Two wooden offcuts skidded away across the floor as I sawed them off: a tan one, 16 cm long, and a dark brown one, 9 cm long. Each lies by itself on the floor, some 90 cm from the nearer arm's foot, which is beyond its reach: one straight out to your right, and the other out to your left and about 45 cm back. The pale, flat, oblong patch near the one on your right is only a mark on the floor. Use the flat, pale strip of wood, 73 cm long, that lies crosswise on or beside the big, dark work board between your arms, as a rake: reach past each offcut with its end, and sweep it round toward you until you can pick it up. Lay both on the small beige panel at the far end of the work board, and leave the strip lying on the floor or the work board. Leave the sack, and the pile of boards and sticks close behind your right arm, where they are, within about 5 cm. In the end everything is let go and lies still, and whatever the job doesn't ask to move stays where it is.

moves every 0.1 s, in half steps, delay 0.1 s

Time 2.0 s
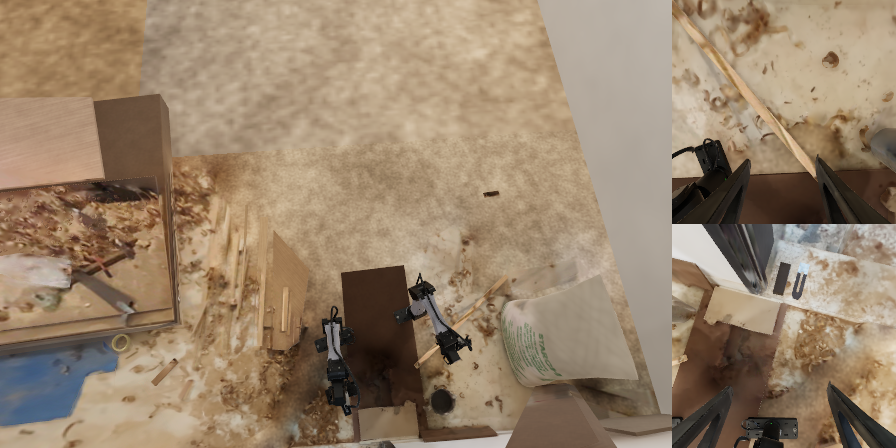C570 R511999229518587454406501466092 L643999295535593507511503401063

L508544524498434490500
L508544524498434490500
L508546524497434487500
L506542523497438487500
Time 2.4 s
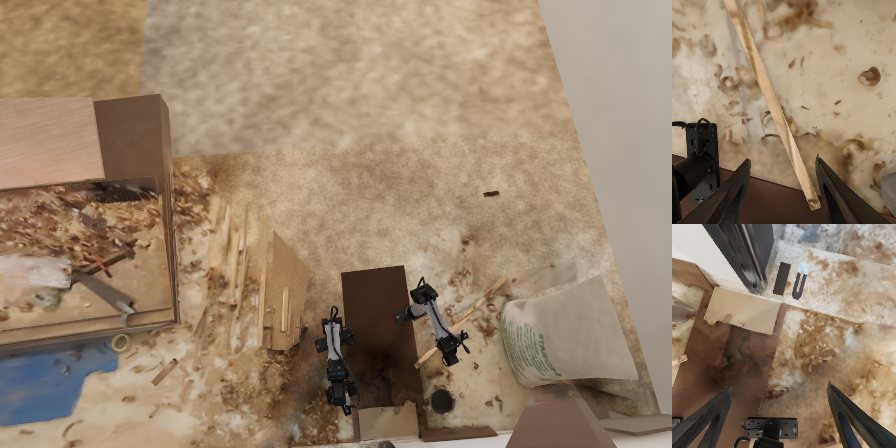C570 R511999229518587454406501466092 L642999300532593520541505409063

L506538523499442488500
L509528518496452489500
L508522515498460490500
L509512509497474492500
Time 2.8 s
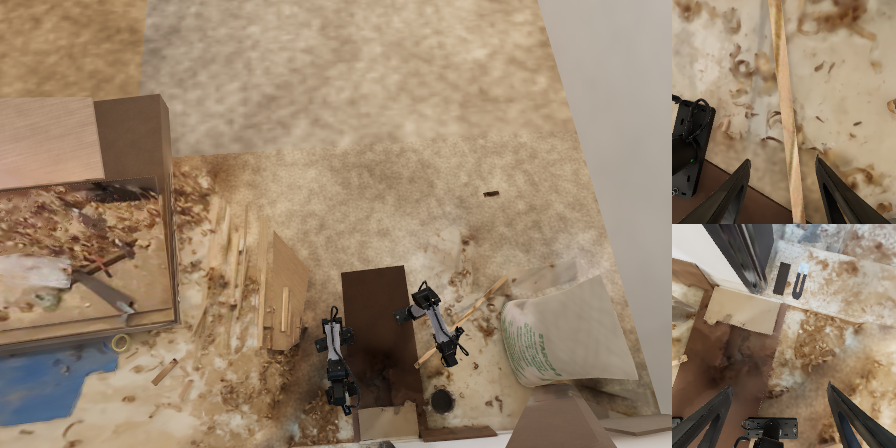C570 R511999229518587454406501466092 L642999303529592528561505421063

L509506505499484493500
L510502503499490493500
L508500502500494496500
L508500502500496496500
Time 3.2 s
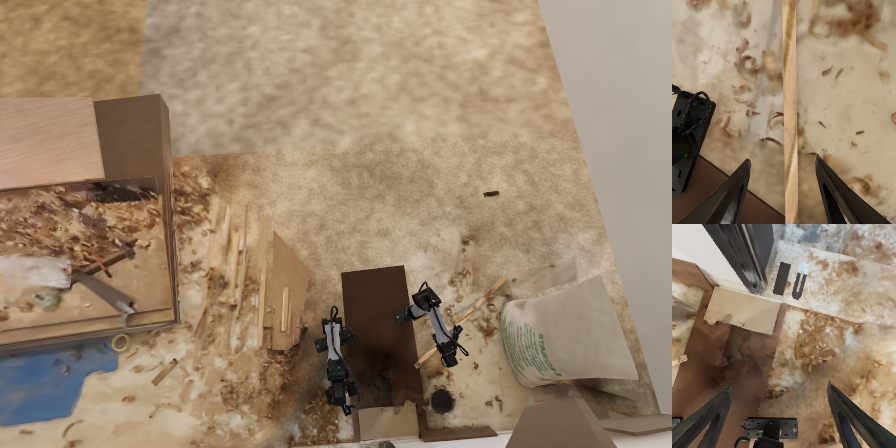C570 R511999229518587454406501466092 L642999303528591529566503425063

L508500502
L508500502
L505500503
hold
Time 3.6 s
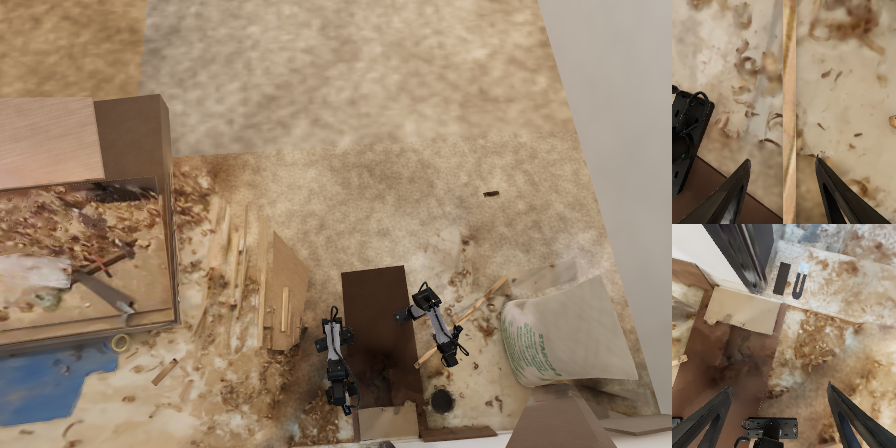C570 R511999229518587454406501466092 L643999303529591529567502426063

hold
hold
hold
L501520498
L502538496
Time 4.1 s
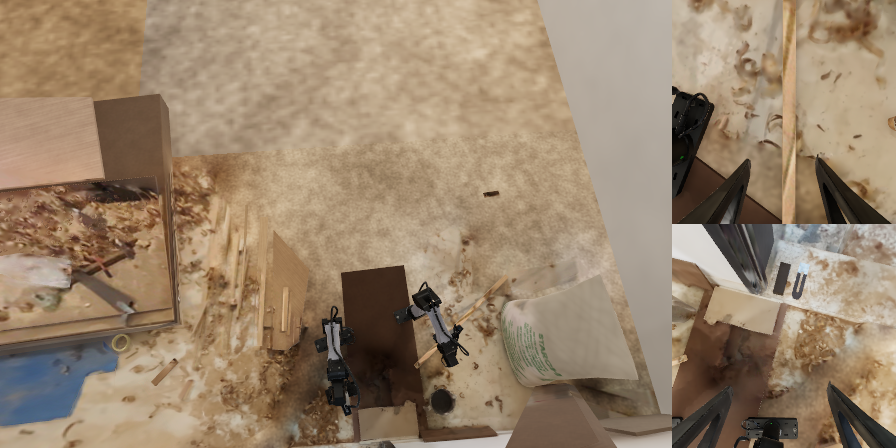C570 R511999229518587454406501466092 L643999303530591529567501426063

L503566499
L503584499
L498588504
L496584507
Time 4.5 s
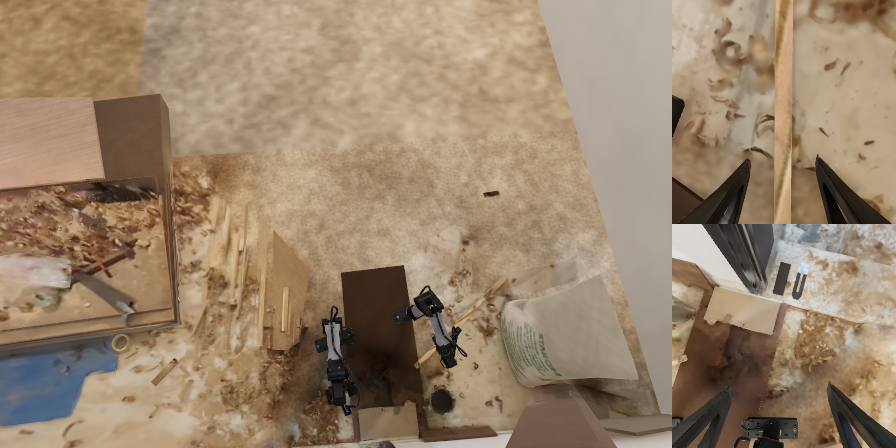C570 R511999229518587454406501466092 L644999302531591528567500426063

L497558505
L497538505
L498518504
L497508501
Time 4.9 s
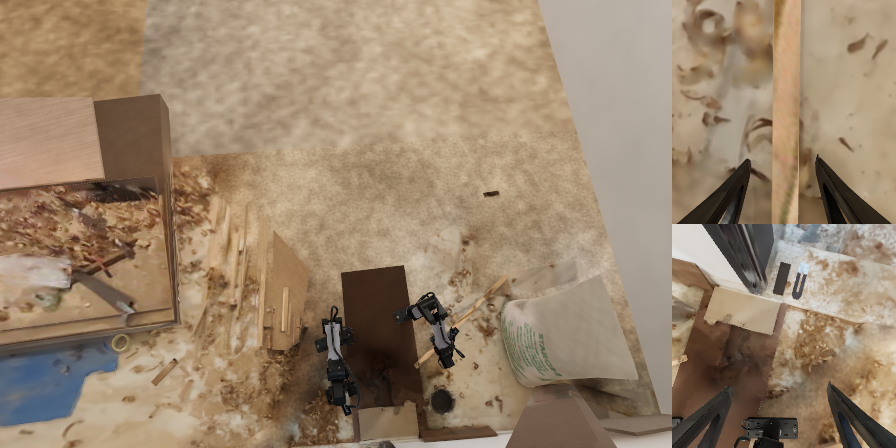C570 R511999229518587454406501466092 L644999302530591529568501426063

L496506503
L496506503
L496506503
L496506503
L495506502
L495504502
L496504503
L496504503
L495504502
L496504503
L496504503
L496504503
L496504503
L496504503501500503460
L496504503501500503460
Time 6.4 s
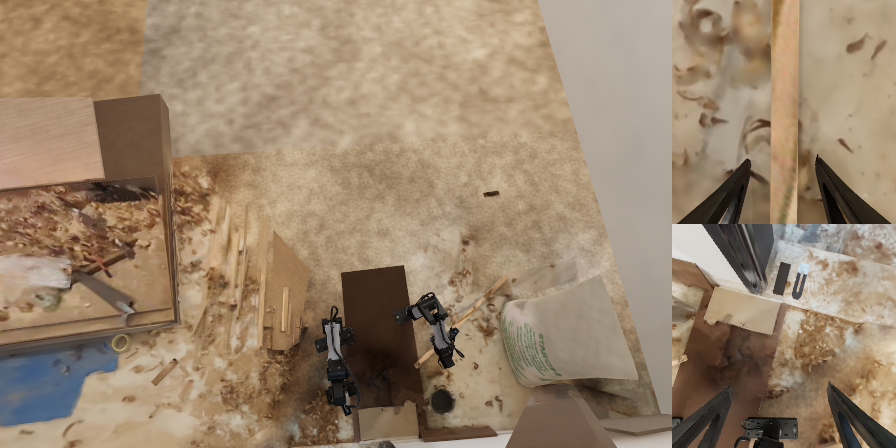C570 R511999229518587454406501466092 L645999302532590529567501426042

L495504502501500503460
L495504497498500504475
L495504497498500504476
L495504497498500504476
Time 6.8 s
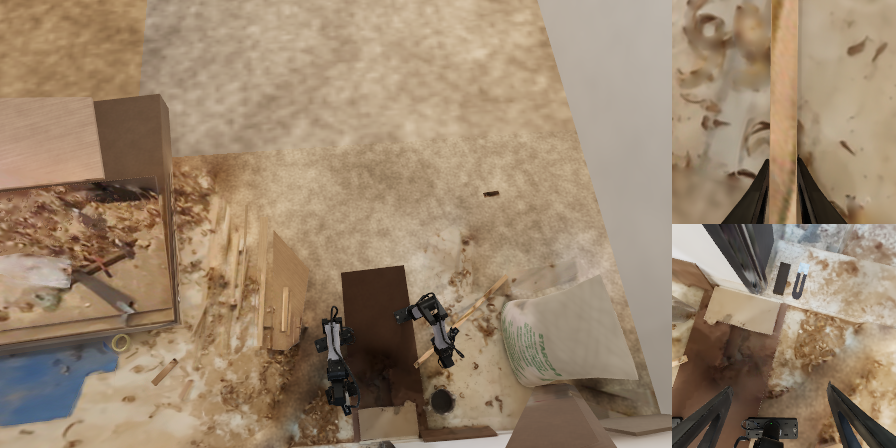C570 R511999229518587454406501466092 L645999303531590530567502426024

L503482504
L508462511496502503490
L532430530496506498490
L558402541492510489490
L585390561495518479490
L603388575501524471490
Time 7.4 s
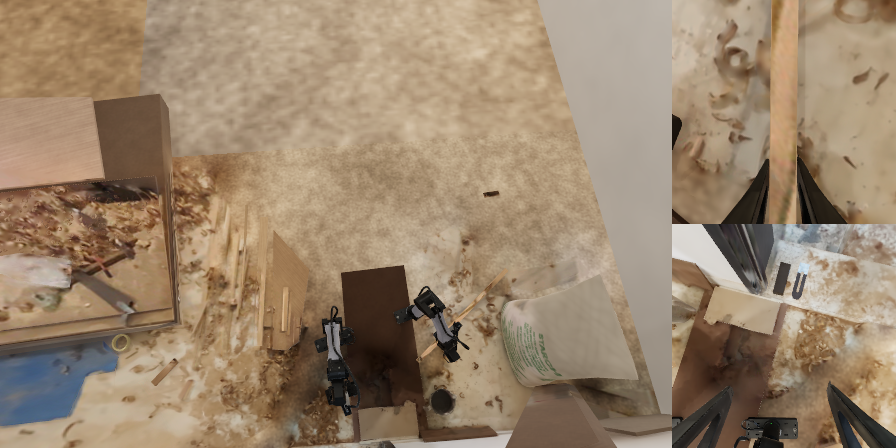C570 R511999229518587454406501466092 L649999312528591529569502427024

L609386594511530465490
L608384604519532463490
L600382612526534462490
L590382620532532464490
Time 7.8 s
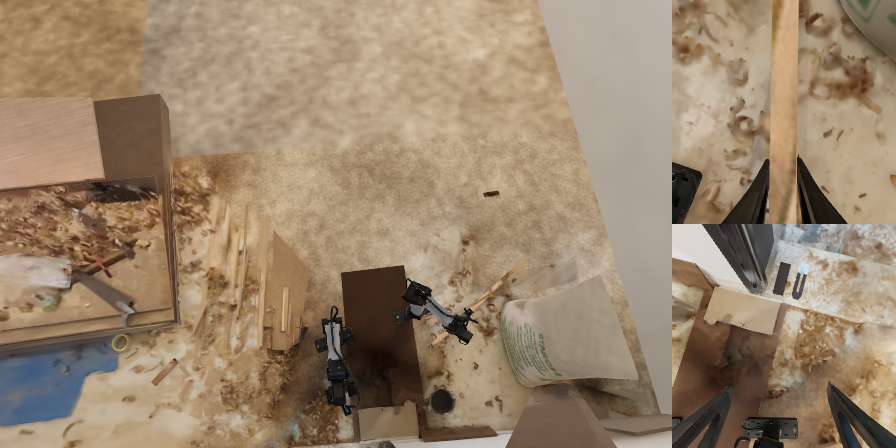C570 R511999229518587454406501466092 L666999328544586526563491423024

L577378622535532466490
L568376622534532468490
L559374618534534468490
L555368613532536467490
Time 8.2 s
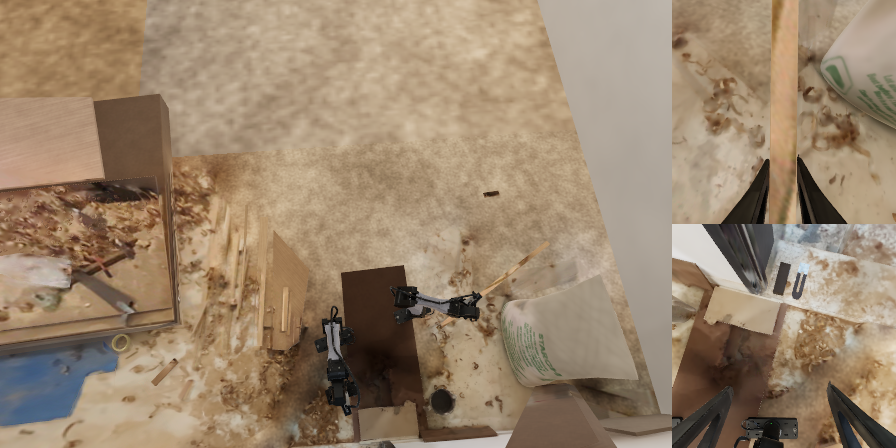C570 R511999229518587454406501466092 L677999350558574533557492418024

L547362611532540463490
L543352609532542458490
L535350599533544456490
L533352586536546456490
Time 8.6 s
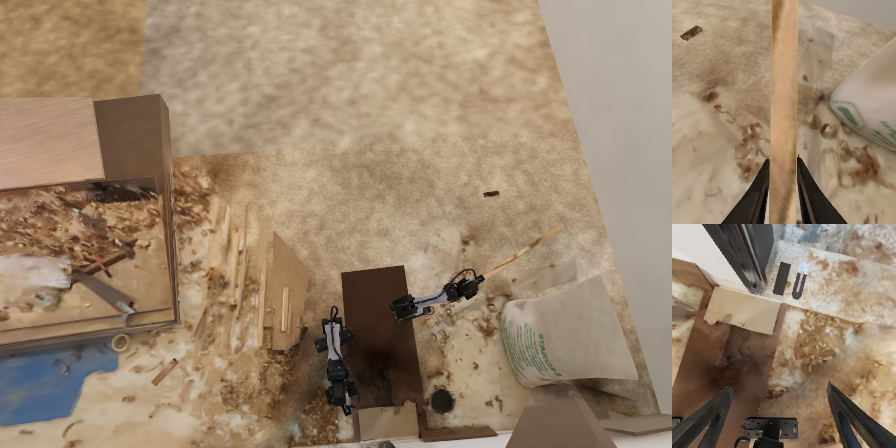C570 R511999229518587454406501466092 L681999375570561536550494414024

L530372556531544462490
L524390532527540469490
L521406502519532476490
L521410490518524478490
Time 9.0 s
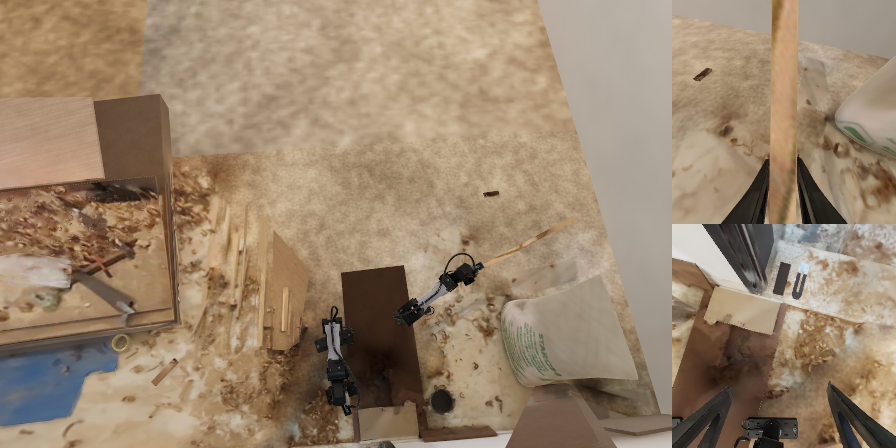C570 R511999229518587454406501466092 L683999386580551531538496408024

L519414485515518479490
L514416489514512480490
L513420493514510482490
L511420496514508482490
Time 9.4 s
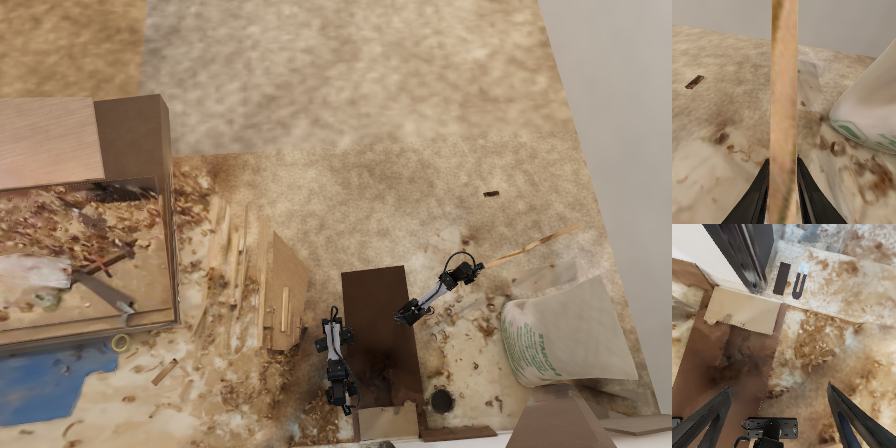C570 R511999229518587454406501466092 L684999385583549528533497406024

L507432495511506483490
L503454495508504488490
L499472497504502493490
L498484499
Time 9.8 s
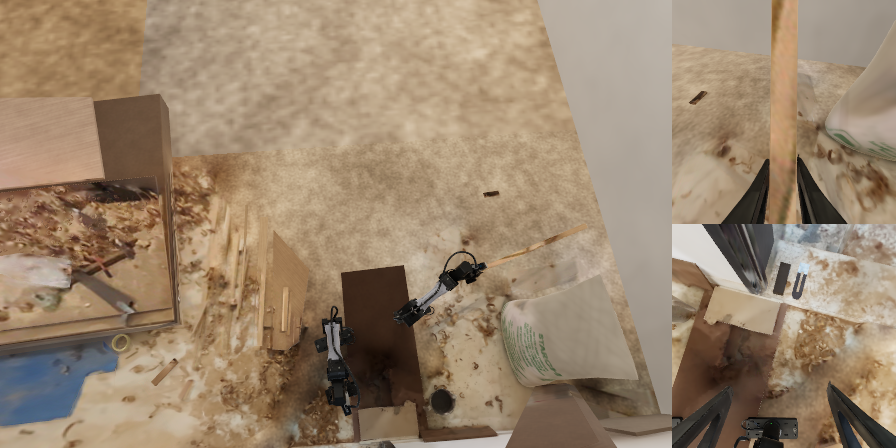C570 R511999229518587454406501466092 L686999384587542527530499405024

L498494499
hold
hold
hold
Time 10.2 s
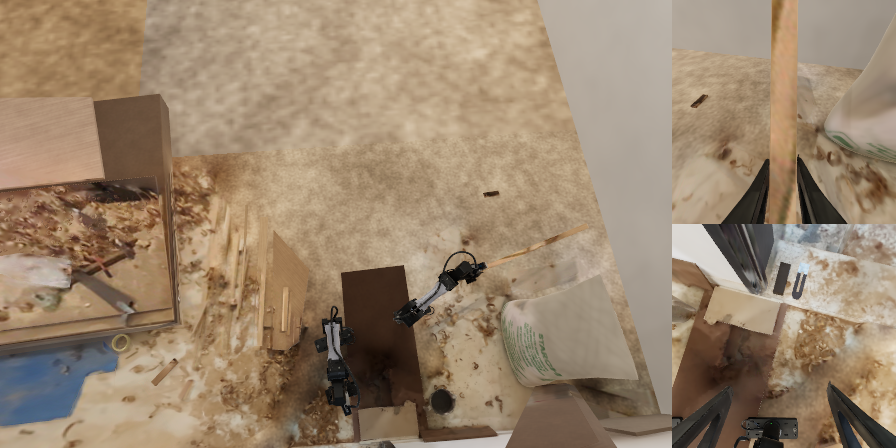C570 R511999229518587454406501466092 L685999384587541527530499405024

hold
L496510521497496505490
L491520540495492511490
L483538574491488518490
L479560595487488525490
L472574612483488529490
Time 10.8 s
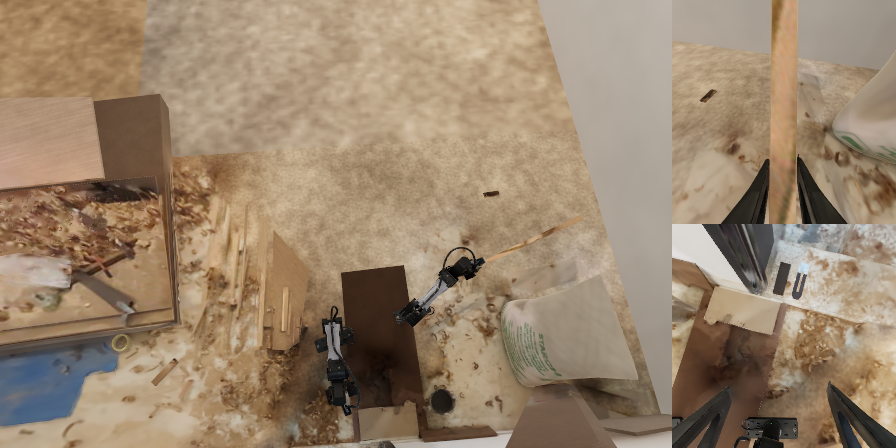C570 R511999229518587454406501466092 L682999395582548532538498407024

L470576617482488531490
L467574622483490529490
L465572621486492529490
L463574622486492527490
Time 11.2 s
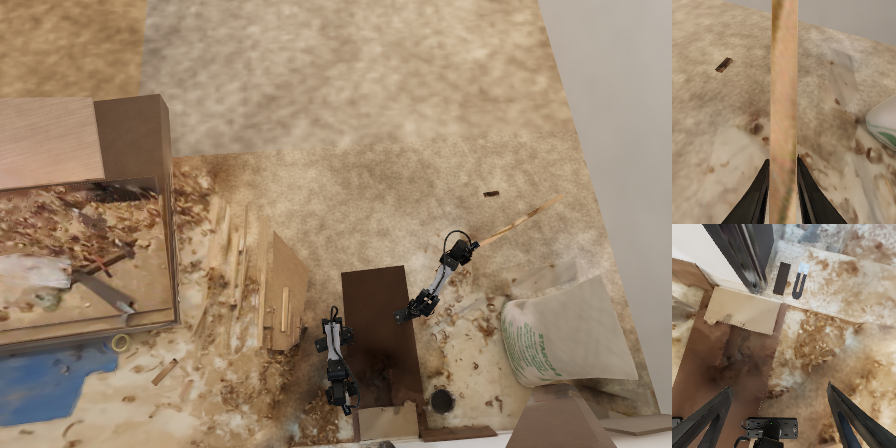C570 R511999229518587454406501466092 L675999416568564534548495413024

L460578619485492526490
L458582618485492526490
L454586618485492526490
L449588618486490529490
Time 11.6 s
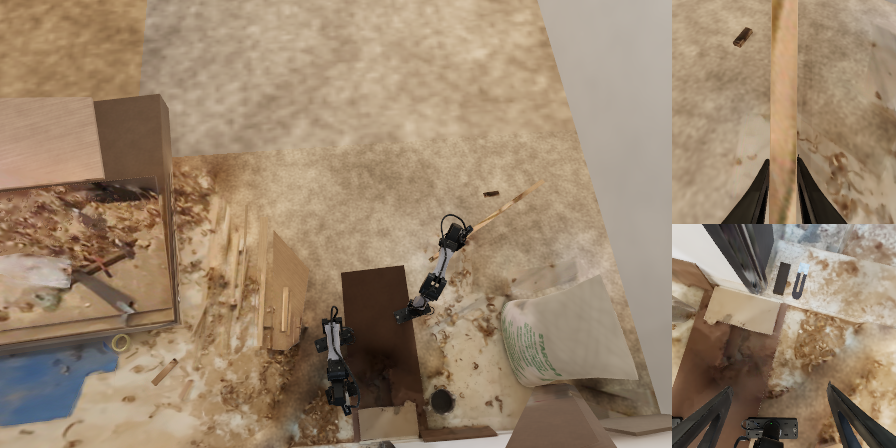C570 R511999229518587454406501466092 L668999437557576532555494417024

L445592618486488529490
L443596617486488529490
L440602613486488527490
L441608607487488525490
